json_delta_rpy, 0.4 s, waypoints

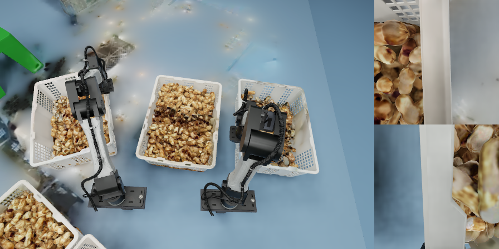R 279 -288 165, 15 -11 -98, -8 -99 9, 12. L 540 388 151, 36 19 -91, 28 -96 -9, 12. Camera -162 -36 1075, 49 -1 -87, 3 -100 2

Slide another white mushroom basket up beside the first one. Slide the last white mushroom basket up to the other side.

{"right": {"position": {"x": -18.8, "y": 68.3, "z": 19.2}, "rotation": {"roll": 6.6, "pitch": -2.7, "yaw": -3.5}, "grip": 0.00}, "left": {"position": {"x": 41.6, "y": -72.7, "z": 43.8}, "rotation": {"roll": 0.1, "pitch": -3.9, "yaw": -6.9}, "grip": 0.00}}
